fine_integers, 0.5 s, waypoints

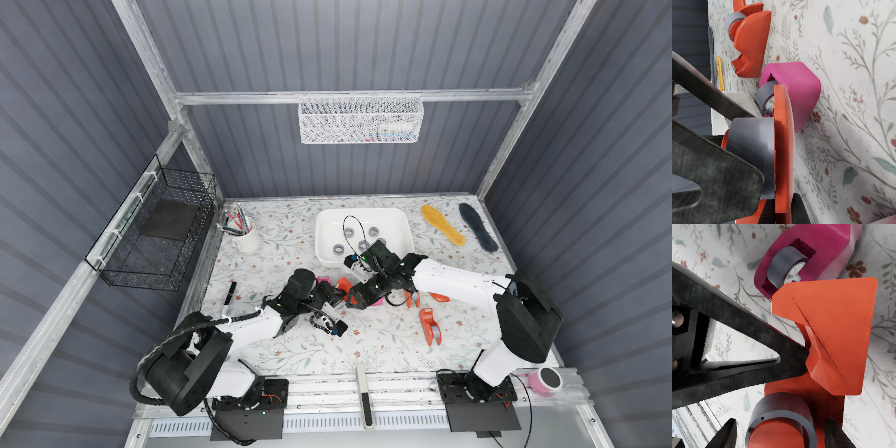R 219 14 108, -2 57 -82, 59 -66 -46, 50. L 244 50 93, 38 -76 -53, -26 46 -85, 9. Camera -121 66 886, 63 0 -77, -2 -100 -1
21899,1405,10754,-24260,-8031,-2277,4968,24450,4990,9252,-6265,24991,-13992,933

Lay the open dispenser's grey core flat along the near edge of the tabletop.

21968,1332,10960,-24256,-8020,-2298,0,24275,4841,9276,-6192,25027,-14058,0
